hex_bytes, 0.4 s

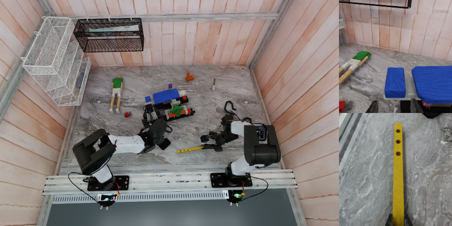R 173 952 322, -72 69 -13, -18 1 98, 11. L -107 793 476, -26 9 96, 96 -7 27, 35. Camera 966, -1 87 49, 100 1 0

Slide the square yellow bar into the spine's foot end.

91084F5ED7037FD7E8FFF90A8D272F7C676C800A28
